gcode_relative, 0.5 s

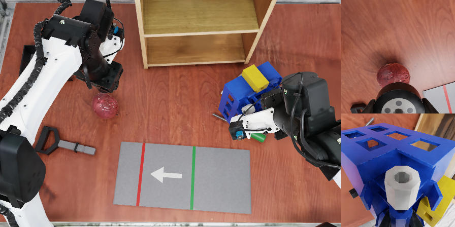R 316 -200 206, 67 11 -73, 66 37 66, 20. L 393 182 147, 14 -5 -99, -41 -91 -1, 51. Camera 22 22 855, 37 0 -93, 0 -100 0

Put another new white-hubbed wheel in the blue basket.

T1 G91 G1 X-26.6 Y42.4 Z-7.7 A0.0 B-0.1 C9.4 S0.0
T2 G91 G1 X-13.1 Y-34.4 Z-39.7 A-0.4 B-0.4 C-2.6 S9.9
